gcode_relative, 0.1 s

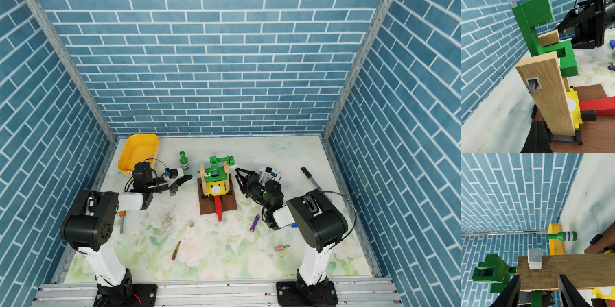R 398 -86 155, 76 65 -2, -1 -2 -100, 41. L 395 113 137, 38 -91 -18, -90 -31 -32, 0. Camera -126 -45 914, 64 -1 -77, -2 -100 0

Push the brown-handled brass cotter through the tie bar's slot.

T1 G91 G1 X-4.3 Y-4.0 Z2.2 A-0.4 B0.3 C0.6 S41.2
T2 G91 G1 X-3.0 Y6.4 Z6.5 A0.4 B0.7 C1.1 S0.0
